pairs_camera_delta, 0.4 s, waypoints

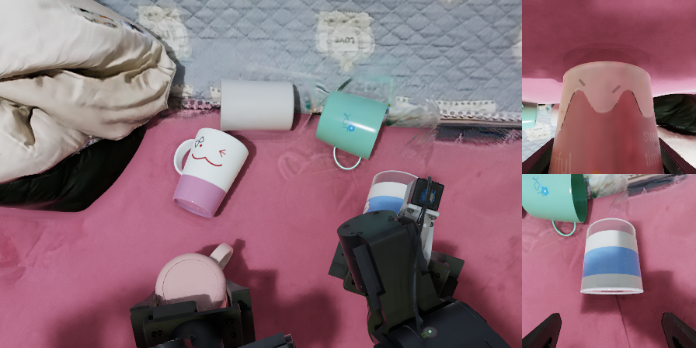R 166 93 652, 21 -25 95, 95 30 -13, 91. L -83 145 629, -16 -36 92, -98 13 -12, 83. Camera 744, 0 -38 -92

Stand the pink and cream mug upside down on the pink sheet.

R: position x=+0 y=+0 z=+0 grip=+1 | L: position x=-1 y=+2 z=+20 rotation rx=+0.7 ry=+0.2 rz=-0.1 grip=-41
